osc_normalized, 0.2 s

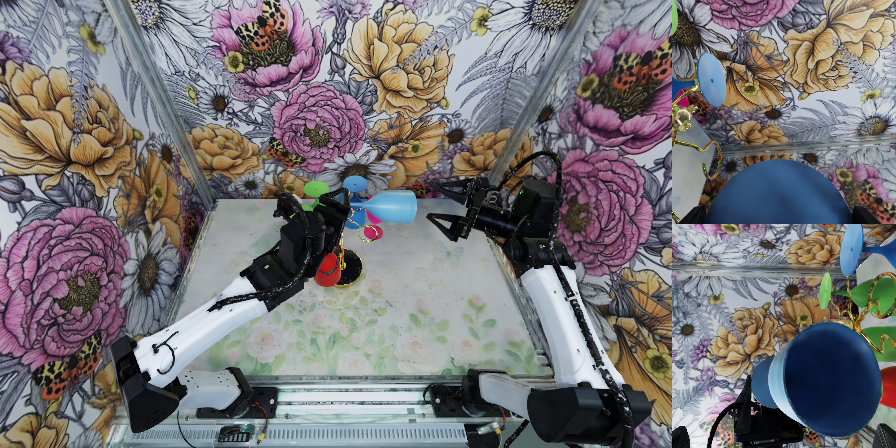R 322 -176 424, 52 85 -9, -1 -9 -100, 92. L 324 39 416, 92 -38 -9, 2 -19 98, 73. Camera -128 50 878, 65 0 -76, 0 -100 0

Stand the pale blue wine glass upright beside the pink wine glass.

[-0.047, 0.059, 0.004, 0.048, 0.007, -0.010, -1.00, -0.015, 0.068, 0.034, -0.128, -0.008, 0.027, 0.30]
